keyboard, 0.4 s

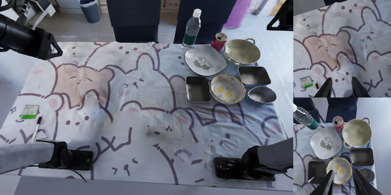R 392 308 403, -2 83 55, 100 6 -4, 34. L -279 307 316, 14 88 45, 95 1 -32, 34. Camera 617, -2 89 46, 100 3 0

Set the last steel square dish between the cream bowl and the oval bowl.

R> a14 f4 w1 k1 q1 l1 L> x1
